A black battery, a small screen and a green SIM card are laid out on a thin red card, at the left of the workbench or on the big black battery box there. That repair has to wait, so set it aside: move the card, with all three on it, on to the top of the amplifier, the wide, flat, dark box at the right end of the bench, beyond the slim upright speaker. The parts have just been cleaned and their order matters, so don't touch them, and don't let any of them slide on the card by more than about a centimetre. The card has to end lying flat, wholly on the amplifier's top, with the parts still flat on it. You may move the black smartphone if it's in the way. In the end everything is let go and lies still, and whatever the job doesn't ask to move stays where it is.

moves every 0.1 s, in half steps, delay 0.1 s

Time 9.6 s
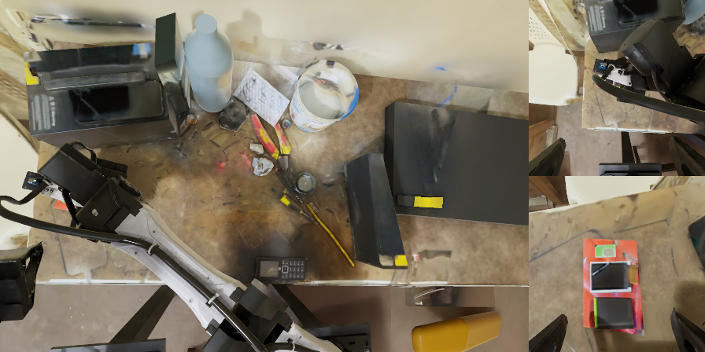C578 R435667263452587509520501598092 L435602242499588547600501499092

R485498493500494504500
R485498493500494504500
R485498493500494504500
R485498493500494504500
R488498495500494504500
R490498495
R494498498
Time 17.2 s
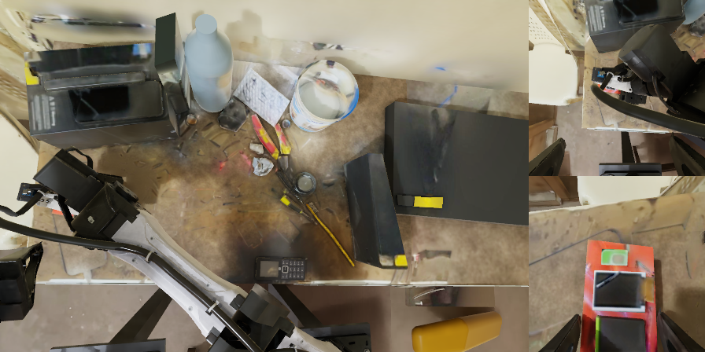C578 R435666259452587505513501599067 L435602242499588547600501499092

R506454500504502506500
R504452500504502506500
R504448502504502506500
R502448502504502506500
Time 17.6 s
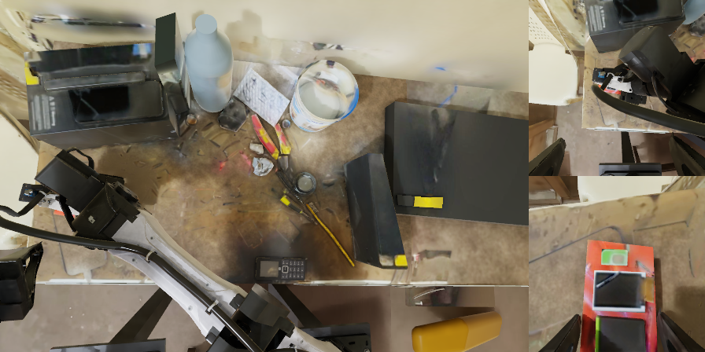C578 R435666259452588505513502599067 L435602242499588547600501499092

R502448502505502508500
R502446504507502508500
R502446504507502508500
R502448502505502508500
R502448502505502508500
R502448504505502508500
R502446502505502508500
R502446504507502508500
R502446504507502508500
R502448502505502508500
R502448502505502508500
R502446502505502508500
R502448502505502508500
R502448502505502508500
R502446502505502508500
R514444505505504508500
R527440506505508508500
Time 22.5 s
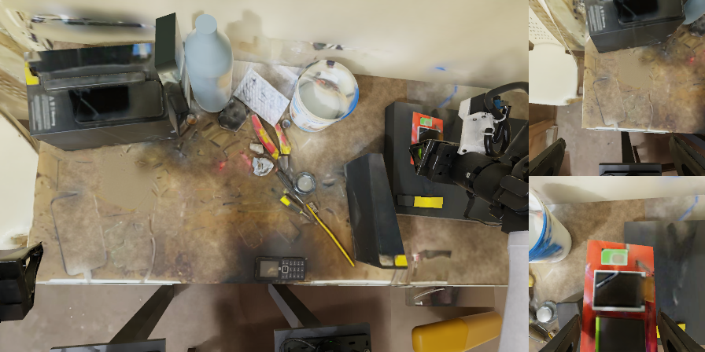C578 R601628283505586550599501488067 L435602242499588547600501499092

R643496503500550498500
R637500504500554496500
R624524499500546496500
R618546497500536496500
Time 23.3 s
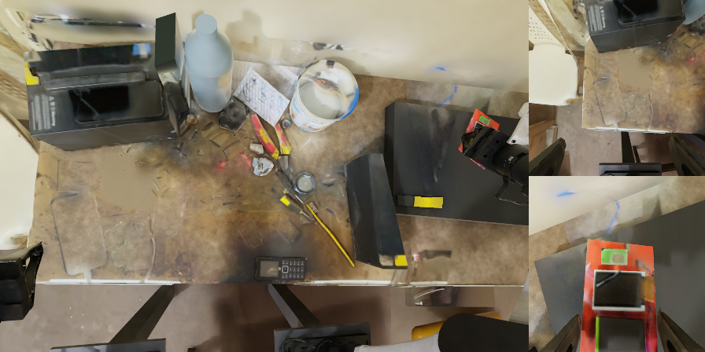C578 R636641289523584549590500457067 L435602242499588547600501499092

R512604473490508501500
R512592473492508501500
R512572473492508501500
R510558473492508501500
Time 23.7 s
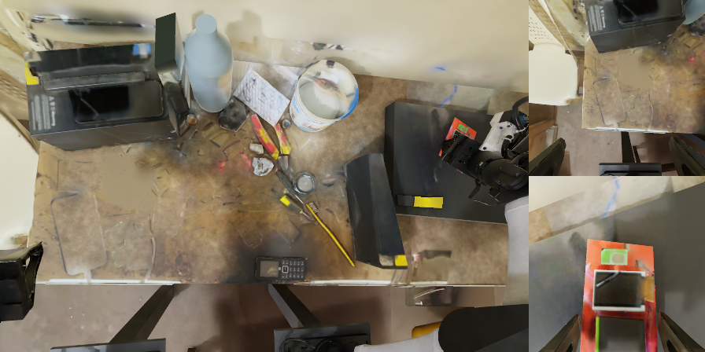C578 R636654290523585548590500457067 L435602242499588547600501499092

R512544473492508501500
R512540473492508501500
R510540469490508501500
R508542467490508503500
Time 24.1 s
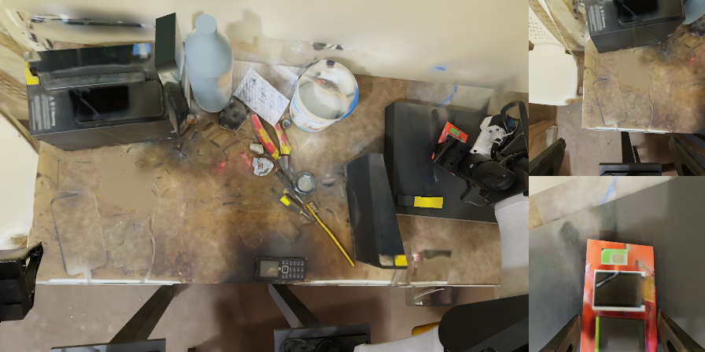C578 R636661289522585547590500457067 L435602242499588547600501499092

R505542465488508503500
R505542465488508503500
R505540464488508505500
R503548462486508505500
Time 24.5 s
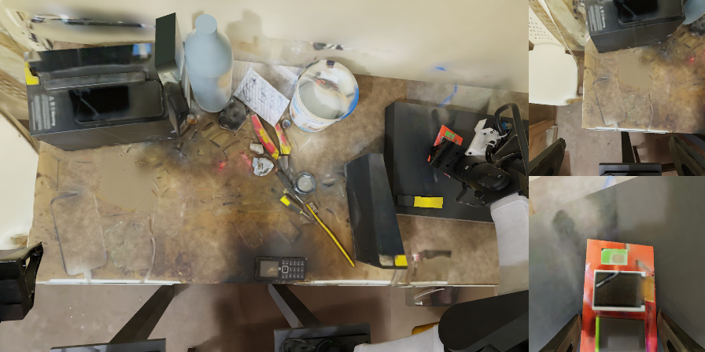C578 R635663288521586546590501457067 L435602242499588547600501499092

R503546462486508505500
R503546462486508505500
R503546462486508505500
R503546462486508505500
R503546462486508505500
R503546462486508505500
R503546462486508505500
R503546462486508505500
R504534472490506503514
R503522482492504503500
R501512490496502502500
R502500498500500500496
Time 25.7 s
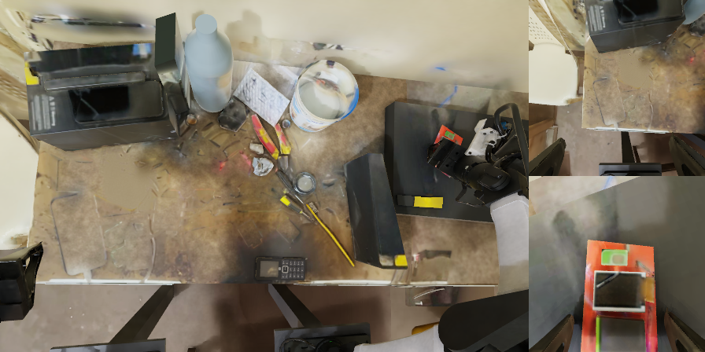C578 R635663288521586546590501457080 L435602242499588547600501499092

R504502498500502500512
R506502496498502500513
R506502494498502500508
R508502493
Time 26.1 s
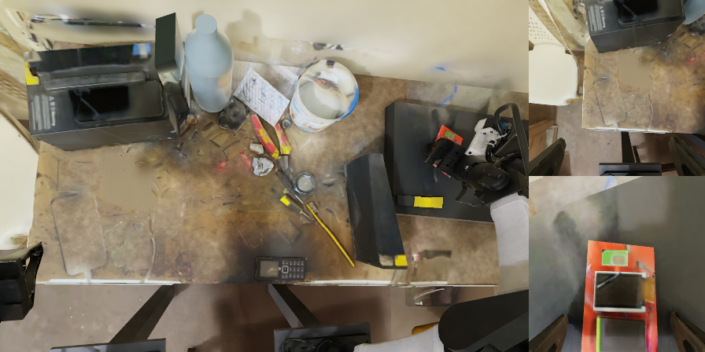C578 R635663288521586546590501457091 L435602242499588547600501499092

R508502493
R508502493
R506488494
R505474492
R508438493
R510404497
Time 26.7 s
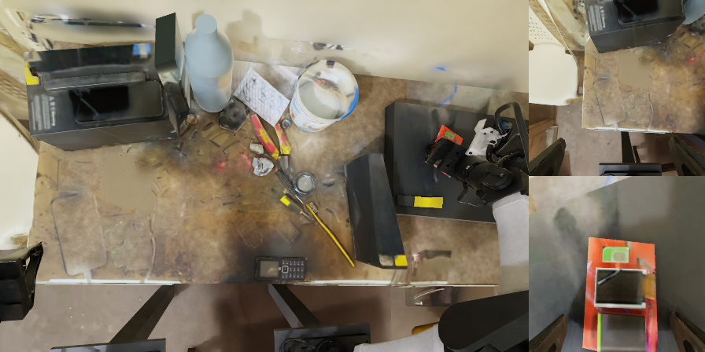C578 R634662287519588544590501457091 L435602242499588547600501499092

R512370497506504494500
R510348495507504491500
R500348480509504491500
R496350470511504489500
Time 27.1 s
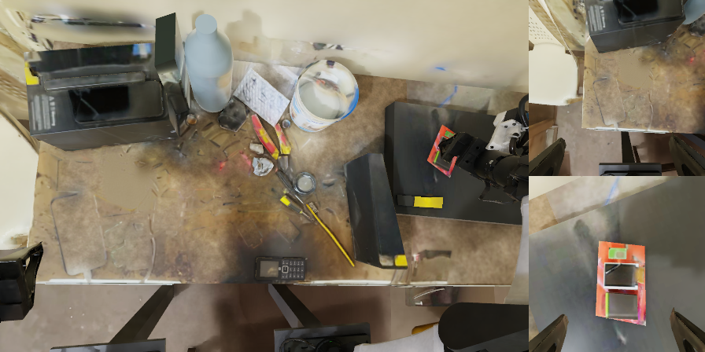C578 R634649287517590541590502457091 L435602242499588547600501499092

R493374464511504491500
R496390470511504489500
R500420478509502491500
R503442484508502493500
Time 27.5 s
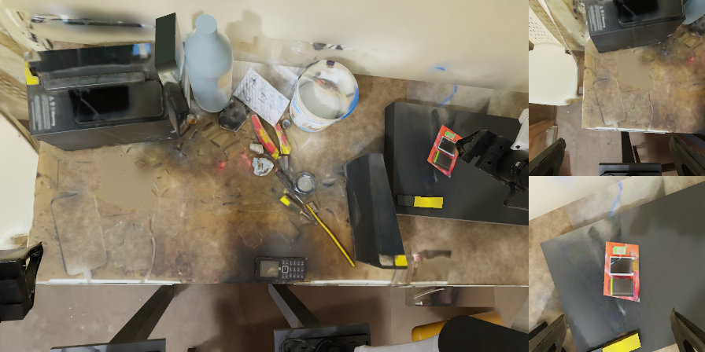C578 R632635284518589542590502457091 L435602242499588547600501499092

R505452488508502493500
R503454488508502493500
R503454490508502493500
R505454490508502493500
R505454488508502493500
R503456488508502493500
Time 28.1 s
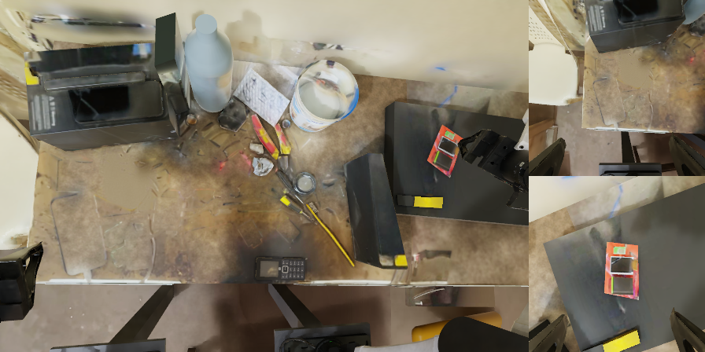C578 R631634283518589542591502458091 L435602242499588547600501499092

R503458488508502493500
R503458488508502493500
R503458488508502493500
R503458488508502493500
R503458488508504493500
R503464488506504494500
R503478490
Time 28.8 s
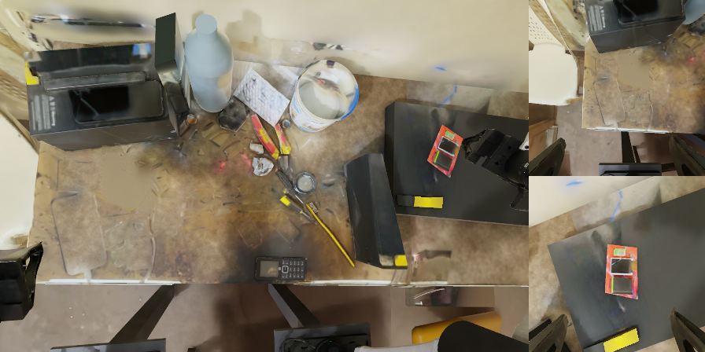C578 R631630283520587545591501458091 L435602242499588547600501499092

R505496492
R506500494
R506500494
R505500492
R505500492
R505500492
R505500492
R505500492
R506500494
R506500494
R504500494
R504502494
R504500494
R504502494
R504502494
R504502494
R504502494
R504502494
R504500494
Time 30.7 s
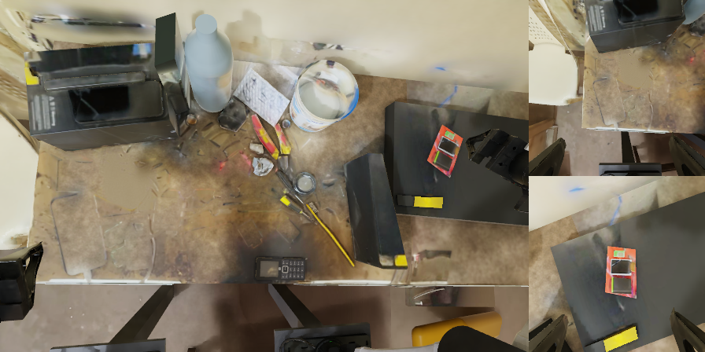C578 R631629283521586546591501458091 L435602242499588547600501499092

R504500496
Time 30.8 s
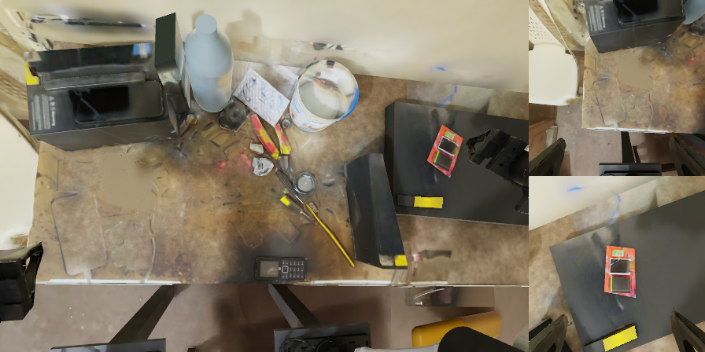C578 R631629282521587545590500457091 L435602242499588547600501499092

done
